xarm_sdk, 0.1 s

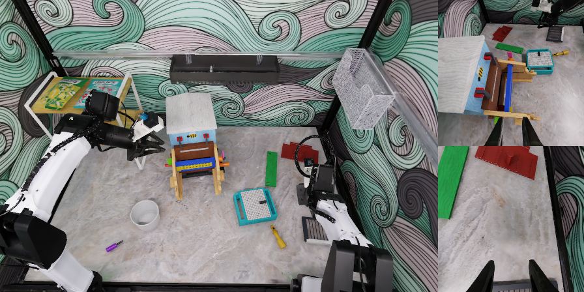R 333 -384 108, 60 -22 -77, -4 -97 25, 38. L 355 114 317, 24 -77 -59, -97 -21 -12, 21. Camera -124 -68 885, 65 1 -76, 1 -100 0
right.set_servo_cartesian([332.9, -384.0, 107.6, 161.8, -36.2, 8.7])
right.set_gripper_position(346)
left.set_servo_cartesian([354.7, 114.1, 317.5, -168.8, -53.3, -86.8])
left.set_gripper_position(193)

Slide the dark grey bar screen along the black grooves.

right.set_servo_cartesian([305.3, -394.8, 92.5, 167.1, -30.4, 7.0])
right.set_gripper_position(355)
left.set_servo_cartesian([354.5, 114.0, 317.6, -168.8, -53.2, -86.9])
left.set_gripper_position(191)
